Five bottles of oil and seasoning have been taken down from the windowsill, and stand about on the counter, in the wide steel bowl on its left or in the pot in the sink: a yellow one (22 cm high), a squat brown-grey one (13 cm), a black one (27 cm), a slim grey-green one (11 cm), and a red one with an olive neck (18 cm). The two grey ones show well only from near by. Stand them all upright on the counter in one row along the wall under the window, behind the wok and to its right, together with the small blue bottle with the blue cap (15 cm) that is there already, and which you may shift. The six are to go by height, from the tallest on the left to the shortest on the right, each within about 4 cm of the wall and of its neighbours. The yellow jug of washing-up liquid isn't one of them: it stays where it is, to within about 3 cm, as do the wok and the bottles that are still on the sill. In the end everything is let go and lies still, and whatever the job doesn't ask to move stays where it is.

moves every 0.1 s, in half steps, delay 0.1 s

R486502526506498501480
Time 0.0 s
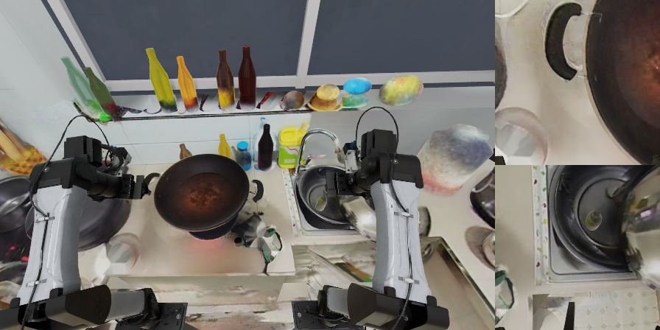C546 R565628347502588548600499498092 L402628346500587549600498503092

R469504552511494501480
R466508559511494501491
R460514560509496505500
R460512565511496504500
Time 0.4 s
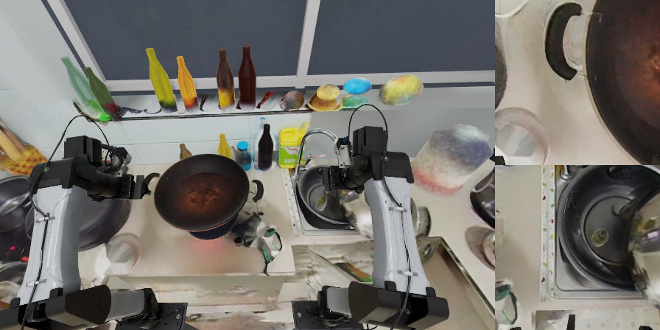C546 R561628355500585553600499501073 L402628346500587549600498503092

R454512571513496505500
R467514548507498504500
R467514548507498504500
R463510559511496501500
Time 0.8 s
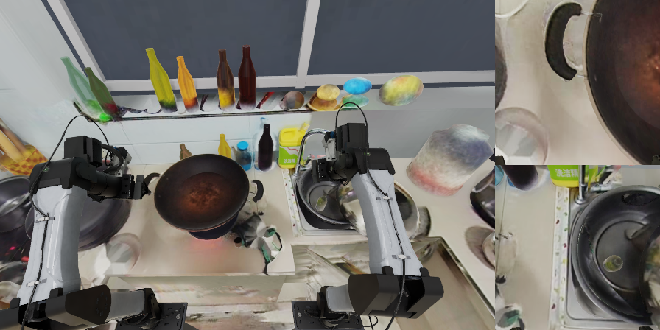C546 R555629365497580559600501505073 L402628346500587549600498503092

R453512573512494502500
R466516550508498502500
R466516550508498502500
R462510557512496502500
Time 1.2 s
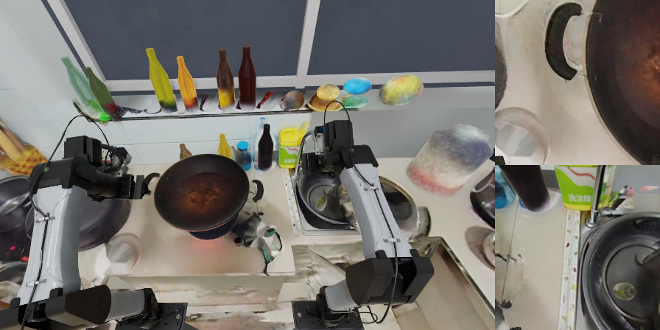C546 R549630376494576565600501508073 L402628346500587549600498503092

R453512570514494503500
R466516550506496501500
R464516549506498501500
R460508560512496502500
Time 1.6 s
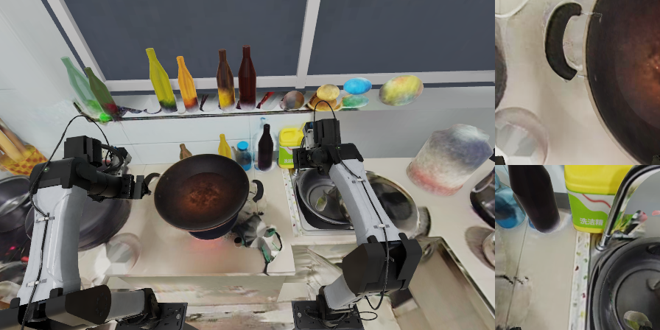C546 R543632385491571570599501511073 L402628346500587549600498503092

R452506572517494502500
R465506551511496501500
R462504552512496502500
R459494562517496502500
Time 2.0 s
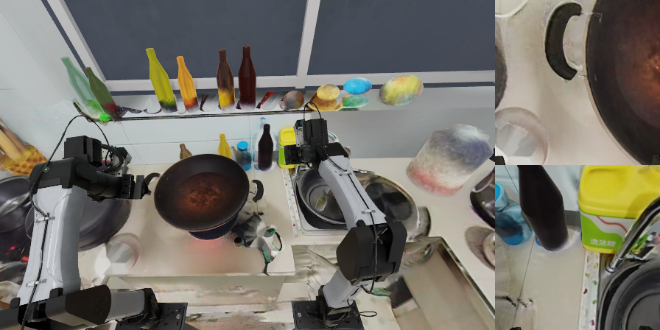C546 R537635395488566574599501515073 L402628346500587549600498503092

R451494573519494503500
R461496554514496503500
R460492556517496502500
R456486563519496503500
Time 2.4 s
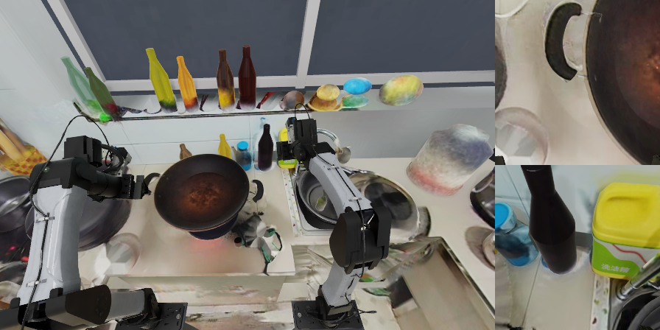C546 R531637405485561578598501518073 L402628346500587549600498503092

R454490568519494503500
R461496554515496501500
R466492545514496503500
R469484540515496501500
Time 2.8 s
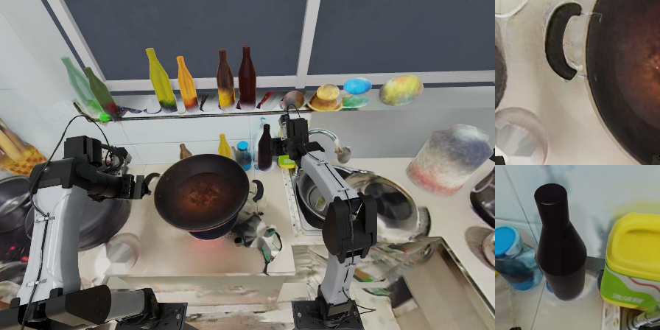C546 R525638415483555582598501520073 L402628346500587549600498503092

R470480538515496501500
R473484533511496501500
R476486528511498501500
R478484524511498501500
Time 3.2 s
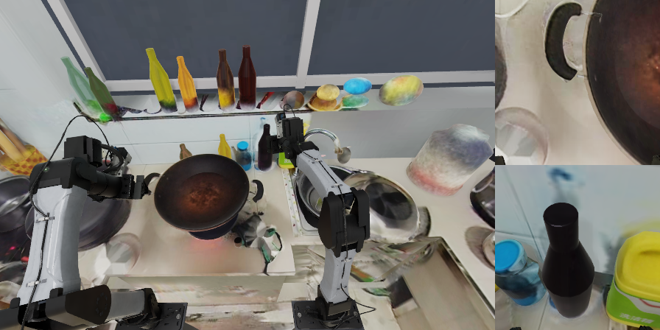C546 R522639420481551584598501521073 L402628346500587549600498503092

R479484522511498501500
R480484523509498500500
R480484523509498500500
R482484520509498500500
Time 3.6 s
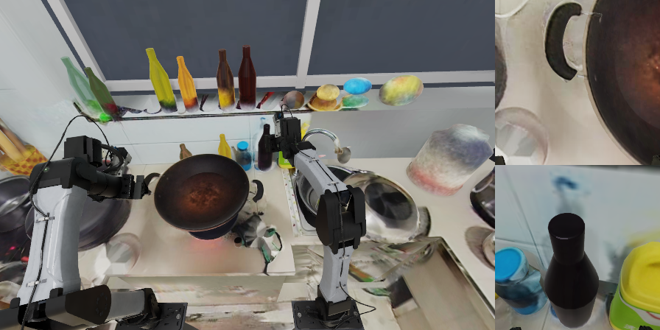C546 R520639422481549585598500522073 L402628346500587549600498503092

R485484515509498500500
R487482511507498499500
R489482508506498501500
R489482508506498501500
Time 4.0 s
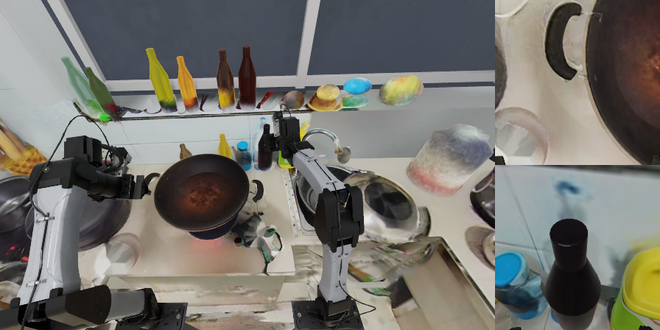C546 R519639424480548586597500522073 L402628346500587549600498503092

R489484508506498501500
R490486506
R494494503
R496498503
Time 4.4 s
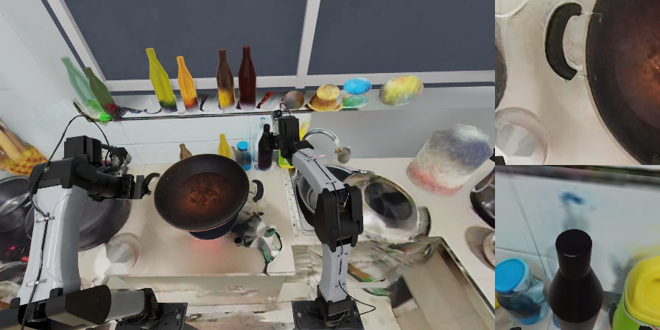C546 R518637424480546587597500523073 L402628346500587549600498503092

hold
hold
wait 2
R493504521
R488508543
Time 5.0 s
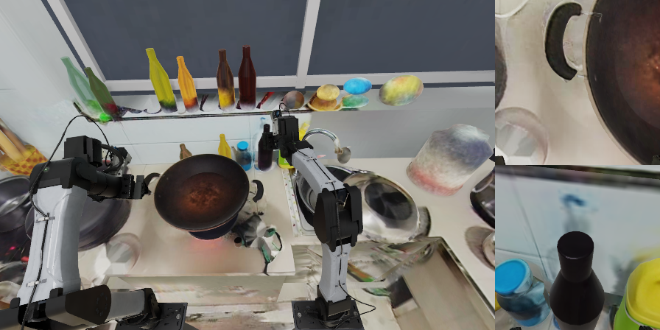C546 R518637425479545587597500523073 L402628346500587549600498503092

R483518557
R485530553495500497500
R487528545495500497500
R491518536
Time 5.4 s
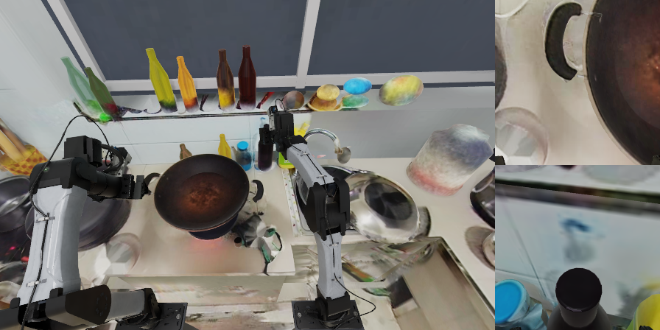C546 R515638435479544587597500523073 L402628346500587549600498503092

R496510523
R497510519
R497512514
R497518514
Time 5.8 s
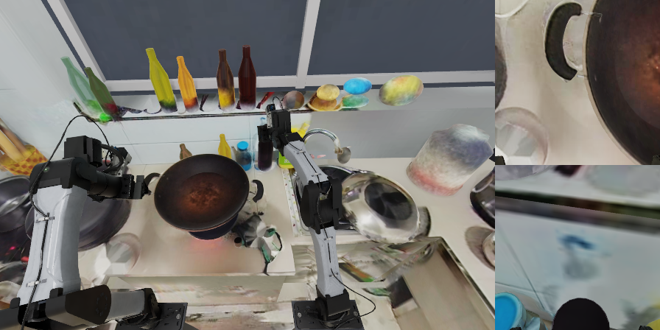C546 R513639440479543588597500524073 L402628346500587549600498503092

R497522514
R499520513
R499520513
R499518511
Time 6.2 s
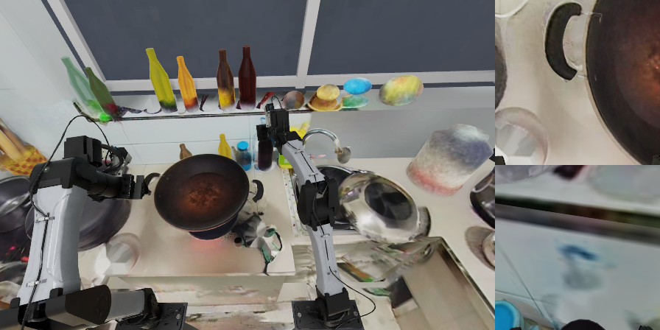C546 R512640443479543588597500524073 L402628346500587549600498503092

R501516507
R502514501
R503512499
R504512497
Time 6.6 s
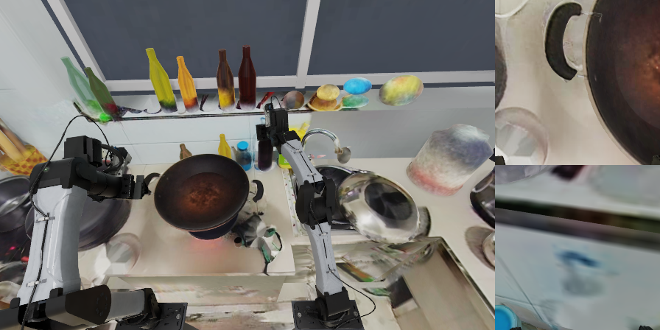C546 R512641444479543588597500524073 L402628346500587549600498503092

R504512497
R504514497
R504512497
R503510499
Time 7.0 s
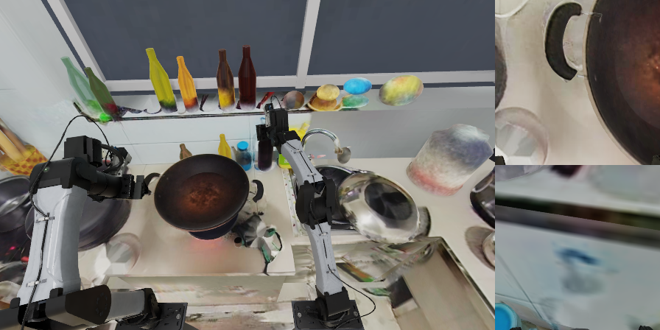C546 R512641444479544587597500523073 L402628346500587549600498503092

R500508500
R500508500
R500508500
R500506500
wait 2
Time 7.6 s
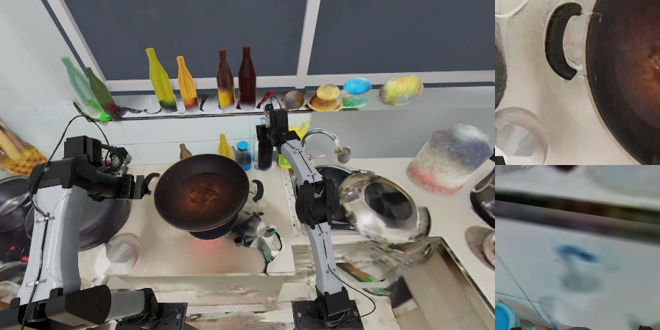C546 R512642444479545587597500523073 L402628346500587549600498503092

R500502500500498500460
R500502500500498500460
R501504498500500500466
R500504500499500502483
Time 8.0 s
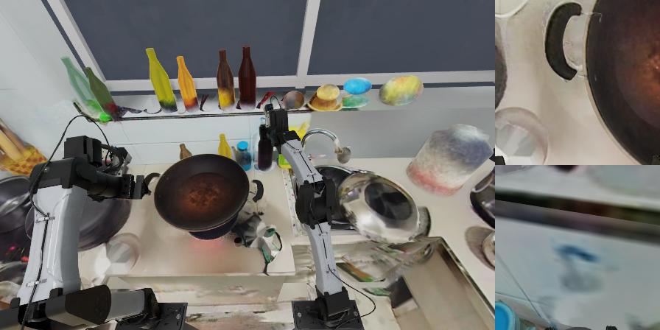C546 R512642444479545587597499523032 L402628346500587549600498503092

R501504498499500502487
R501504498499500502487
R501504498497500501488
R501504498
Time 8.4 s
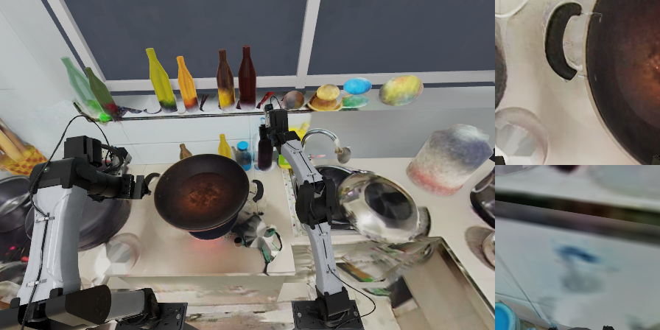C546 R512642444479544587597499524029 L402628346500587549600498503092

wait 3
R503484495502500501490
R504462493506500501490
R503454474506498501490
R502444458506498501490
R501440432506496501490
R495432417508494502490
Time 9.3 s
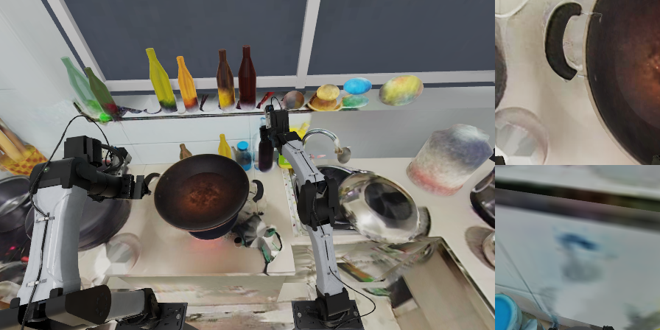C546 R513642441479546586597499524029 L402628346500587549600498503092

R491430417510494503490
R485430414511492504490
R483430411513492505490
R483430406513492505490
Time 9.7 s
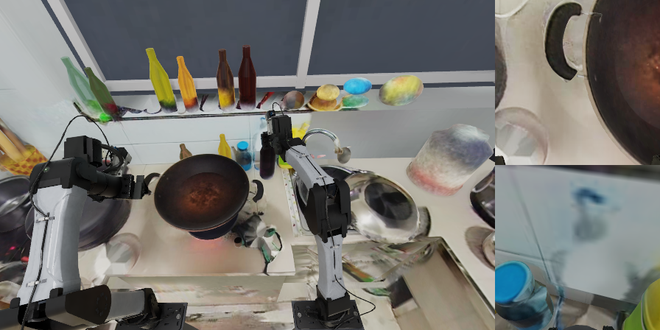C546 R513642429478549585597499525029 L402628346500587549600498503092

R481438405515490506490
R483444411515492506490
R485450419515492506490
R486450438513494505490
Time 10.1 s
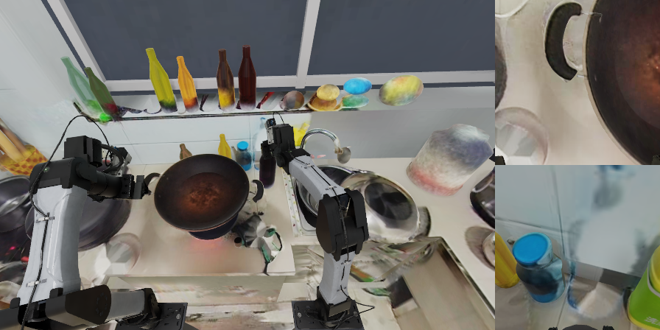C546 R512642415476549584596499528029 L402628346500587549600498503092

R488458450513494505490
R489464458513494505490
R490468460513494505490
R488472464511494504490
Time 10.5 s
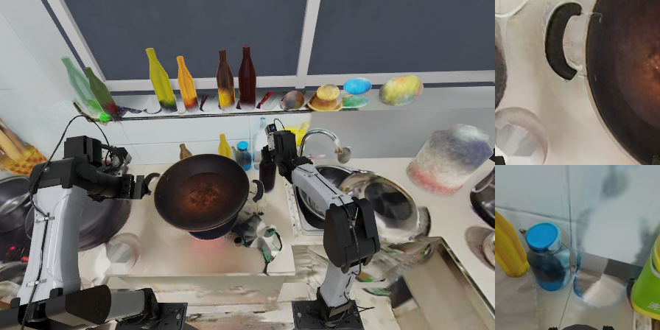C546 R512642408474547584595499530029 L402628346500587549600498503092

R488472473509496505490
R487478482507496504490
R488484489505496503490
R487488491
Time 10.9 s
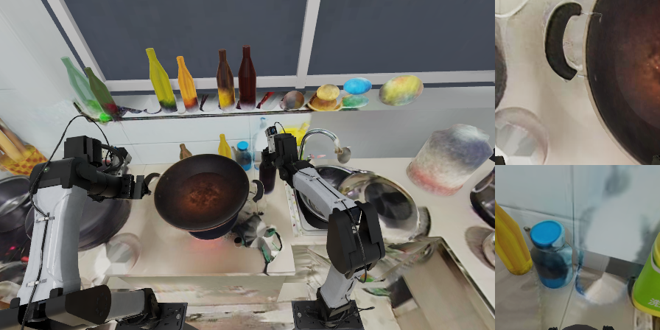C546 R512642405474546585595499530029 L402628346500587549600498503092

R487494491504496502490
R486500492501496503490
R486500492
R486500492
R486500492
R486500492
R486500492
R486500492
R488500493
R488500493
R489500494
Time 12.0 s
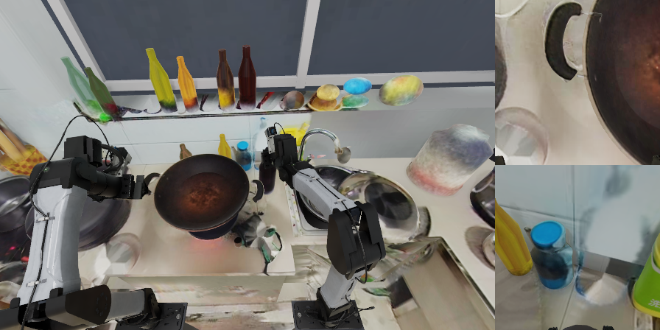C546 R511642405474545585595498530029 L402628346500587549600498503092

R491500495
R491500495
R492500498
R493500496
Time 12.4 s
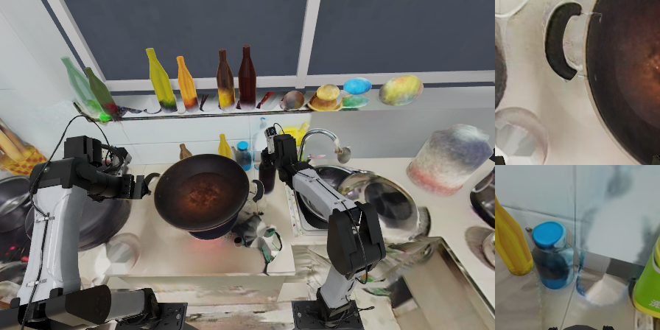C546 R511642405473545585595498531029 L402628346500587549600498503092

R495500497
R496500498
hold
hold
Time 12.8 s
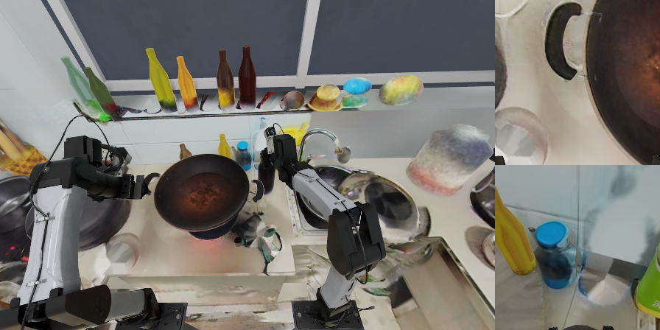C546 R510642405472545585595499532029 L402628346500587549600498503092

hold
hold
hold
hold
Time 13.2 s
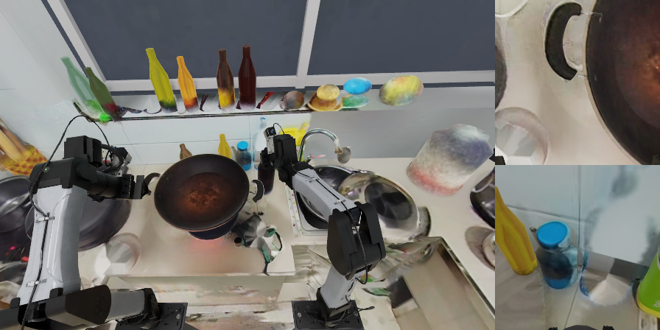C546 R510642405472545585595499532029 L402628346500587549600498503092

hold
hold
R500500500501500498528
R502500501501500498528
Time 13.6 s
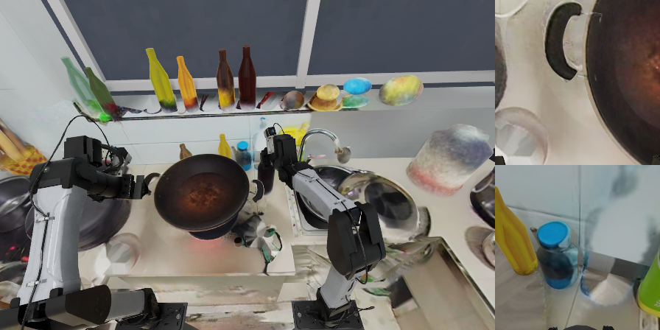C546 R510642404471545584595501532034 L402628346500587549600498503092

R507494504502502496517
R518482512508506493500
R520482513508506493500
R518482512507506495500
R517462507511504497500 L516504525504502500476
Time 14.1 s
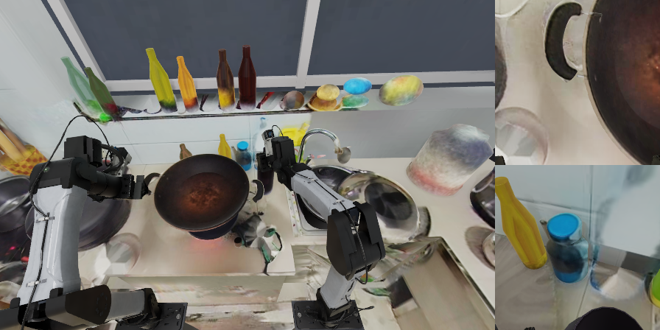C546 R507644403468547582594503534056 L402628346500587549600498503092

R514440499514504499500 L534508551510506499476
R514434496516504500500 L534512551508506498489
R520426484515506501500 L537520552505504496500
R528422474511508501500 L542518562508504498500
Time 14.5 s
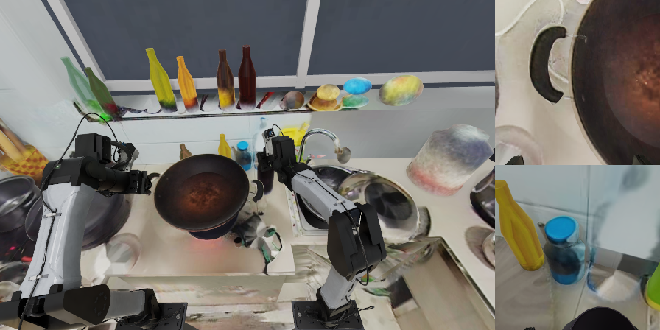C546 R508642403470545584594501534056 L406628353502584554600498499069

R532426467509510500500 L548518570510504499500
R525438479509510500500 L531518544
R535440474508514502500 L529520543504500497500
R547444464504518502500 L534516555508502498500
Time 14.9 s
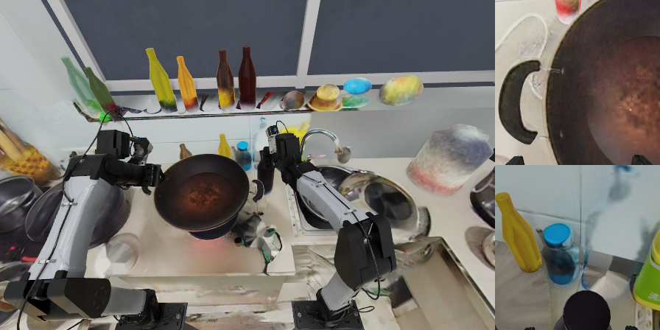C546 R511635398473545585595500531056 L413630363506581559600497495068

R558436452503522504500 L547518569510506499500
R546442466507518504500 L532522545
R553450465504522505513 L532522542504502500500
R563464459499524502513 L536516554509502500500
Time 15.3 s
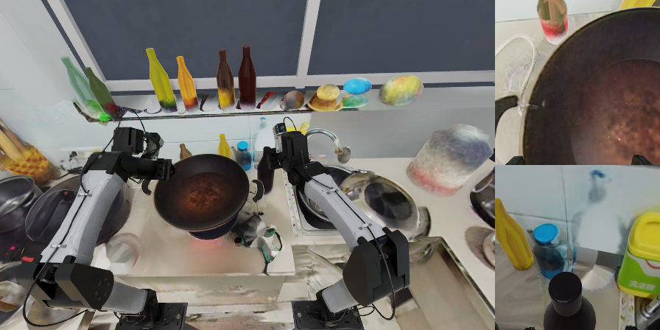C546 R517629392479545587597500524060 L419632372508577563600496491068

R575462450498528504506 L548520567512504500500
R558460465503522504500 L532522545
R559464464503524504500 L532522542504502500500
R563474459499526502500 L536516554509502500500
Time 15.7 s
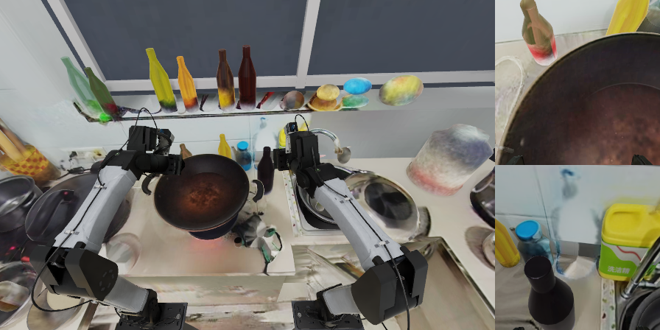C546 R526624385488547587599500514069 L426634381511573568599497488068

R577466451499530502500 L548522567512504500500
R559464464504524505500 L534522546
R560462462505524503500 L532516545507502499500
R564468458501526503500 L538510555512504500500
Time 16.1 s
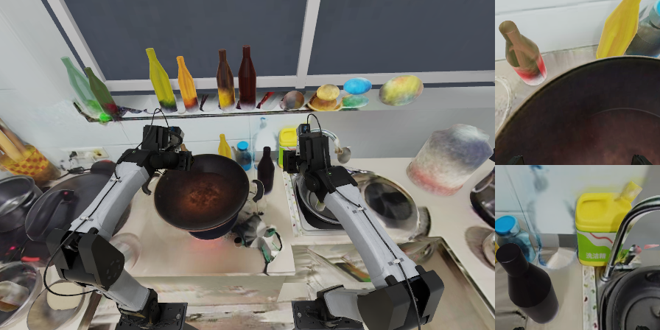C546 R535622379498549587600500503069 L432637390513569571599497485068

R576464448501530503500 L549514568513506498500
R556458465507524504500 L538512548507504499500
R557452463509524505500 L537500552512504500500
R563458457505524503500 L542482564520504497500
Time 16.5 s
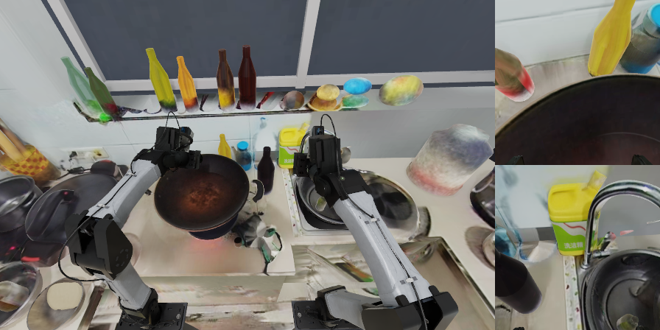C546 R544620372507552585600499492069 L438643398516567572598497481068

R575458447504528502500 L552484576522506498500
R553458461508522502500 L540490552514504499500
R553456461508522502500 L539492553514504499500
R560464453504524502500 L543484563520504497500
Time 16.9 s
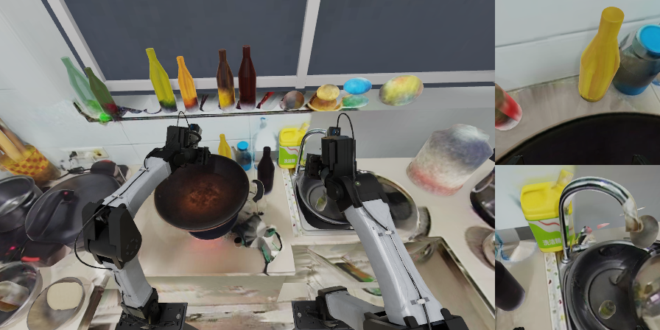C546 R552616365516553583598499481069 L445645407519562576597497478068

R572464444504530502500 L552488576522506498500
R552462460508522502500 L540494552514504499500
R551462457509522500500 L538494551513504501500
R557470449507524499500 L540484556519504499500
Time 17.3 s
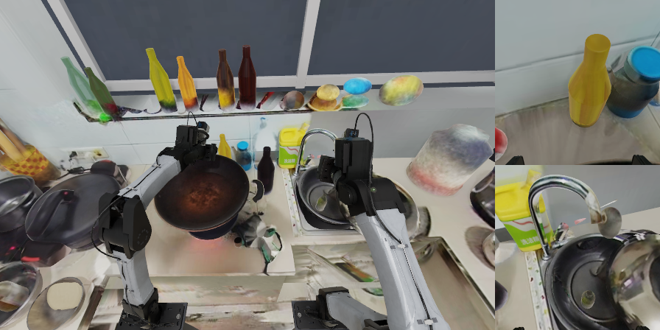C546 R561613358525554580596499470069 L451647416522556580597497475068

R568470439505528498500 L549484568523506499500
R550470454507520499500 L539492546515504501500
R548470454507520499500 L522492526508502502500
R554476447504522500500 L511478513509500500500
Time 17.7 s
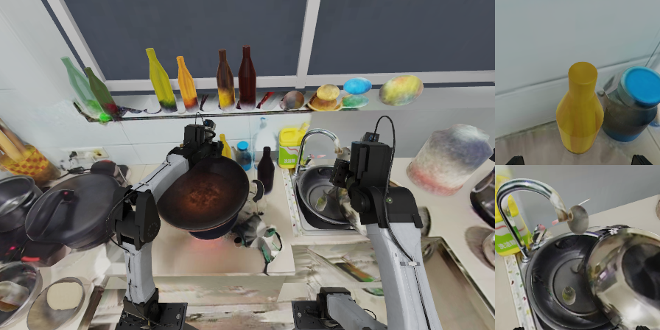C546 R570611350535553577591499460069 L456649424524551582596498473068

R560474437505524498500 L507468513511500501500
R538472455507516499500 L508470511509500500500
R535476453508514498500 L506470510509500500500
R542482448506516497500 L507478508506500501500
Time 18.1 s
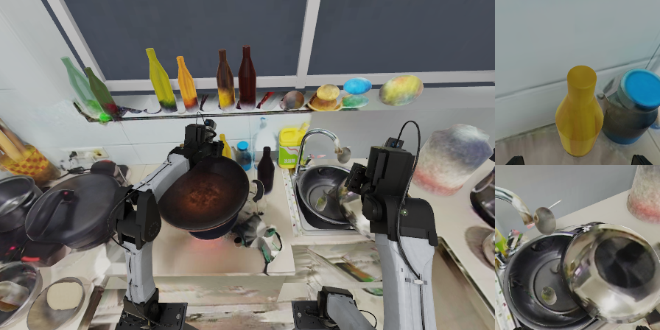C546 R579608342545552573585499448069 L457647425524550583596499473068

R553484433505520496500 L504492505
R532492454501512498500 L504500502
R529496456499510497500 L502506501
R533496452502512496500 L502506501
